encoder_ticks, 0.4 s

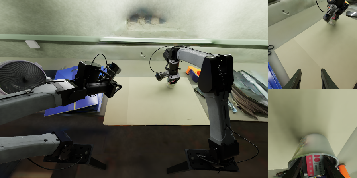R joints 17 136 119 -70 15 -79, 466 -236 62, 12 -22 -97, 99 9 10, 42. L joints -35 64 41 -11 3 5, 284 120 190, 65 -52 -56, -65 -76 -5, 39. Camera -88 17 582, 66 3 -75, 4 -100 0
2237,3593,3403,1251,2214,1154,42,1653,2776,2517,1919,2084,2108,39

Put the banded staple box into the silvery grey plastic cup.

2246,3613,3619,1064,2214,1164,60,1653,2776,2517,1919,2084,2108,40
